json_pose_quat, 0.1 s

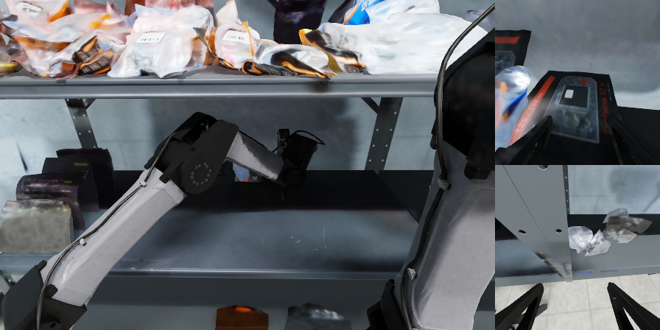R 108 -510 222, 82 -10 -56, -9 -99 5, 92. L 548 -140 55, 94 11 -33, 12 -99 1, 80. Camera -179 -60 434, 89 3 -46, 2 -100 -2
{"right": {"position": [0.108, -0.510, 0.222], "rotation": [0.044, 0.881, -0.029, 0.469], "gripper": 0.092}, "left": {"position": [0.548, -0.140, 0.055], "rotation": [0.033, -0.813, -0.051, -0.579], "gripper": 0.080}}

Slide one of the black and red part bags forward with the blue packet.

{"left": {"position": [0.568, -0.136, 0.040], "rotation": [0.017, -0.839, -0.017, -0.544], "gripper": 0.079}}
